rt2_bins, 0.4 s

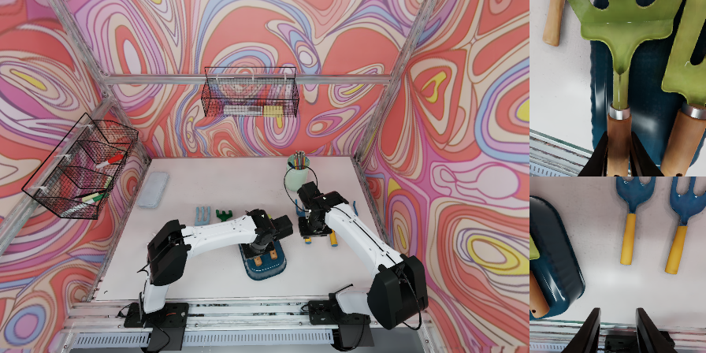R 230 -221 146, 14 0 -99, 7 -100 1, 37. L 186 -22 93, 15 13 -98, 33 -94 -8, 23. Camera -126 -54 899, 64 -1 -77, -1 -100 0

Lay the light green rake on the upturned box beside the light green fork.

0 128 128 128 128 128 128 156 127 128 128 127 128 128 157
